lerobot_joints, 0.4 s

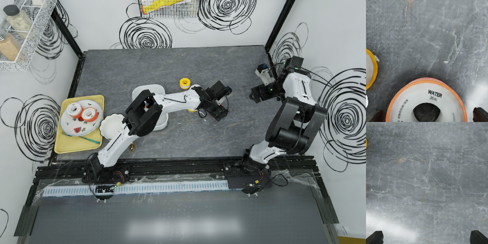R joints -26 84 62 -49 -19 -42, 312 -392 127, 41 16 -90, 33 -94 -1, 90. L joints -61 140 113 -32 -3 -7, 297 -206 27, 31 -41 -86, -79 -61 0, 89. Camera -191 -21 841, 46 -2 -89, -4 -100 0
{"right_j1.pos": -25.8, "right_j2.pos": 83.6, "right_j3.pos": 61.6, "right_j4.pos": -48.8, "right_j5.pos": -18.6, "right_j6.pos": -42.1, "right_grip.pos": 100, "left_j1.pos": -61.1, "left_j2.pos": 140.3, "left_j3.pos": 112.7, "left_j4.pos": -32.1, "left_j5.pos": -3.0, "left_j6.pos": -6.7, "left_grip.pos": 99}

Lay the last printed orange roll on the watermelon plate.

{"right_j1.pos": -25.8, "right_j2.pos": 83.6, "right_j3.pos": 61.6, "right_j4.pos": -48.8, "right_j5.pos": -18.6, "right_j6.pos": -42.1, "right_grip.pos": 100, "left_j1.pos": -61.0, "left_j2.pos": 141.1, "left_j3.pos": 111.6, "left_j4.pos": -29.6, "left_j5.pos": -3.1, "left_j6.pos": -6.8, "left_grip.pos": 100}
